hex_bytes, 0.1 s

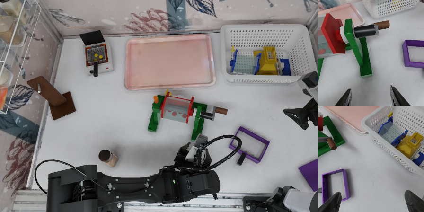R 373 703 307, -47 71 53, 74 -2 67, 94. L 64 798 186, 31 56 77, 91 6 -41, 56. Camera 905, -8 91 40, 100 8 0

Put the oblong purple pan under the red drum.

8058037FF8058037F10007EC86580C7E17F08096B3
